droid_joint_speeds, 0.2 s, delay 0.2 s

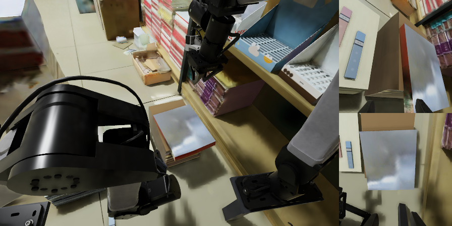R joints 21 102 79 -59 1 5, 329 -187 429, 11 5 -99, 27 -96 -2, 37. L joints -85 145 47 41 -57 -104, 178 -22 220, 87 -22 -45, 17 -70 69, 47. Camera -81 -2 761, 63 -15 -76, -15 -99 8

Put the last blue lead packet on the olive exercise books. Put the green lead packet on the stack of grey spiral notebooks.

[0.34, 0.05, -0.33, 0.35, 0.08, 0.54, 0.59, 0.40, -0.27, -0.37, -0.09, 0.56, 0.37, 0.48]
